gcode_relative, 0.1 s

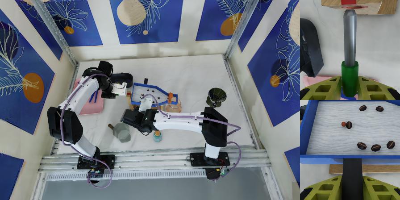R 237 39 162, 78 7 -62, -8 -97 -22, 20. L 345 207 156, 25 -11 -96, -96 9 -26, 16. Camera -177 -33 935, 52 4 -86, -1 -100 -5

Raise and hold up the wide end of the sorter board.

T1 G91 G1 X0.0 Y0.0 Z0.0 A0.0 B0.0 C0.0 S7.9
T2 G91 G1 X0.0 Y0.0 Z0.0 A0.0 B0.0 C0.0 S0.4
